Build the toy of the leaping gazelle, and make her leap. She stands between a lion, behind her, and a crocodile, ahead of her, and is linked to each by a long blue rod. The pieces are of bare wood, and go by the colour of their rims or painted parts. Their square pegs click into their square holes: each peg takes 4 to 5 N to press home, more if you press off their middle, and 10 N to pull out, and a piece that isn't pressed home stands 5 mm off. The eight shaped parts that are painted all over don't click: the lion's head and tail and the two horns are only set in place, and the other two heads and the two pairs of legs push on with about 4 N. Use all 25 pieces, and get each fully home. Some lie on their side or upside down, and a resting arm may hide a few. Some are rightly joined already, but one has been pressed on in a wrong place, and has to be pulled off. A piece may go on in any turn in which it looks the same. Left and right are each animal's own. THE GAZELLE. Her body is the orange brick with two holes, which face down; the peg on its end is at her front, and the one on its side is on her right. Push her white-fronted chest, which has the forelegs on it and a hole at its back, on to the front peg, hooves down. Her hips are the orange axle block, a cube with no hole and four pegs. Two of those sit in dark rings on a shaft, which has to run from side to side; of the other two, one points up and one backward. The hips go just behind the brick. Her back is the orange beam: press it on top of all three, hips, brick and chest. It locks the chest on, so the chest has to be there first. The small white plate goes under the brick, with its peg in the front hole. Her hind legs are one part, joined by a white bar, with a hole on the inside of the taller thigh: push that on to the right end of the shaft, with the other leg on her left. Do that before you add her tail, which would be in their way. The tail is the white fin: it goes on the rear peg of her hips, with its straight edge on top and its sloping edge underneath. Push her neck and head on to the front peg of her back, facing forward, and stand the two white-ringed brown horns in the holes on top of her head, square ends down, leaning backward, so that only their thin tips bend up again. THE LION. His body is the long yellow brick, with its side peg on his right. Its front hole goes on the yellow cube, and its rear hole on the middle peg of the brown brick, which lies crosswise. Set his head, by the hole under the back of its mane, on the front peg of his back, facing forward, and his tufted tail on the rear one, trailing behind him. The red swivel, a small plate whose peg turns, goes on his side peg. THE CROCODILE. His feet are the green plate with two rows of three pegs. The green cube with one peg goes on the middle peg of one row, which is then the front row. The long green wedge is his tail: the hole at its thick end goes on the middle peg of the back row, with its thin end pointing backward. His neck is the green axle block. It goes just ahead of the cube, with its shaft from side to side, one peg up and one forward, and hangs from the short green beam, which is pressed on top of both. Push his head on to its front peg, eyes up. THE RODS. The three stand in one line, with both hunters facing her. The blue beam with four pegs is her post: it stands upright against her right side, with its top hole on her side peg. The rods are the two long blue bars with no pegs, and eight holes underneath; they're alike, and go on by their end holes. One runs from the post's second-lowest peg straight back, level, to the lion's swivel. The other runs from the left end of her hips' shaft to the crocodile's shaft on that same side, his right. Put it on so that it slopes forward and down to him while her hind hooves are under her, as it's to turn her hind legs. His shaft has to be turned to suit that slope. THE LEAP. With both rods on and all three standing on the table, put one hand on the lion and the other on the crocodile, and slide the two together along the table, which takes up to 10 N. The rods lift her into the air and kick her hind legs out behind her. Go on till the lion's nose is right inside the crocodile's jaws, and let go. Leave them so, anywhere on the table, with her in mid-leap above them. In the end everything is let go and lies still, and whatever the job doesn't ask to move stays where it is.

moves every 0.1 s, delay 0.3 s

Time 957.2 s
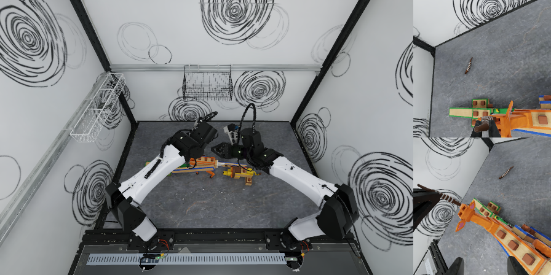C550 R509658364419542541558564550040 L481650371478564574589544488007

L498504496505499500494
L498506494507499500494
L501503496508499500494
L503499501507499499494
L504497504505499498494
L503498504503499498494
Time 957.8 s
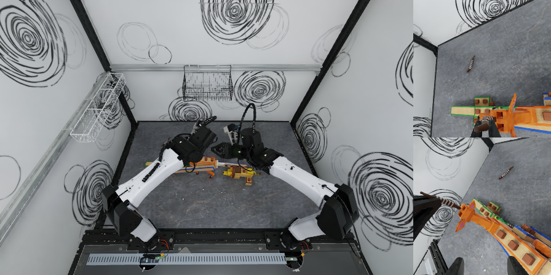C550 R509658364419542541558564550040 L479653369476562575588546490007

L503500503
L502500502
L502500502
L502501502
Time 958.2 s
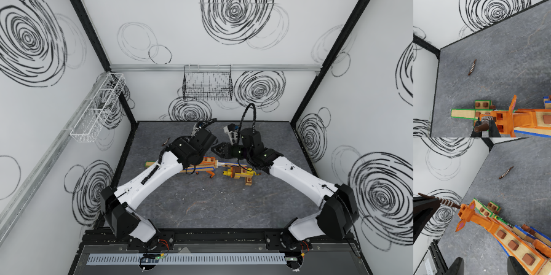C550 R509658364419542541558564550040 L480652369476559577588546492007

L502501502
L503501502
L502501501
L502501501
L502501501
L502501501
L502501501
L502501501
L502501501
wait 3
